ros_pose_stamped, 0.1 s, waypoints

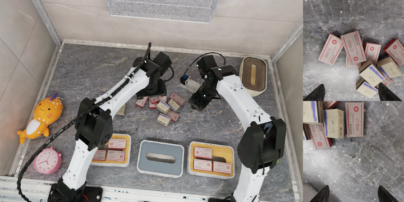R 397 -148 113, 8 11 -99, 81 -59 1, 70. L 414 50 106, 15 -4 -99, 21 -98 8, 75. Camera -25 29 917, 45 2 -89, 9 -100 2
right_pose: {position: {x: 0.3968, y: -0.1482, z: 0.1126}, orientation: {x: -0.888, y: -0.454, z: -0.062, w: 0.029}}
right_gripper: {position: 0.0698}
left_pose: {position: {x: 0.4145, y: 0.0498, z: 0.1060}, orientation: {x: 0.991, y: 0.107, z: 0.074, w: 0.030}}
left_gripper: {position: 0.0748}

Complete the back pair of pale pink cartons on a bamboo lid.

right_pose: {position: {x: 0.3999, y: -0.1502, z: 0.1105}, orientation: {x: -0.891, y: -0.449, z: -0.060, w: 0.031}}
right_gripper: {position: 0.0709}
left_pose: {position: {x: 0.4439, y: 0.0451, z: 0.0961}, orientation: {x: 0.968, y: 0.234, z: 0.094, w: 0.009}}
left_gripper: {position: 0.0757}
